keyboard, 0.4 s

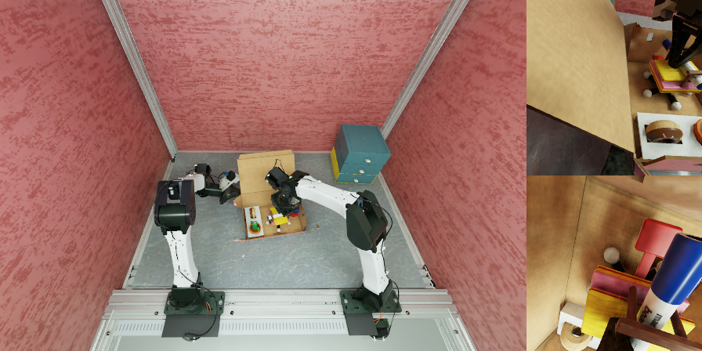R 84 792 459, -11 98 13, 49 17 -85, 0. L -88 784 541, 91 39 13, 18 -10 -98, 0. Camera 869, 1 77 64, 100 -2 0

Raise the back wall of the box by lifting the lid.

L> d3 r3 s15 k1
